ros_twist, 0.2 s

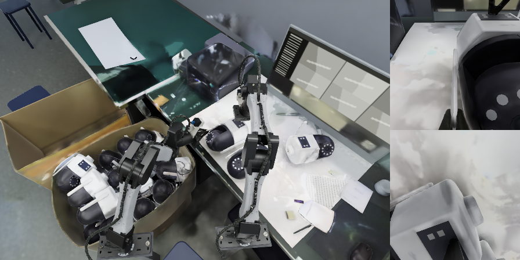R 467 -288 143, 19 5 -98, 3 -100 -4, 0. L 461 -127 72, 42 -88 -23, -90 -44 3, 7. Camera -126 -44 981, 55 -3 -83, -7 -100 -1

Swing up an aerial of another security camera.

right_twist: {linear: {x: 0.002, y: -0.001, z: 0.000}, angular: {x: 0.00, y: -0.01, z: -0.02}}
right_gripper: {position: 0.000}
left_twist: {linear: {x: 0.028, y: -0.033, z: 0.053}, angular: {x: -0.05, y: 0.05, z: 0.01}}
left_gripper: {position: 0.004}
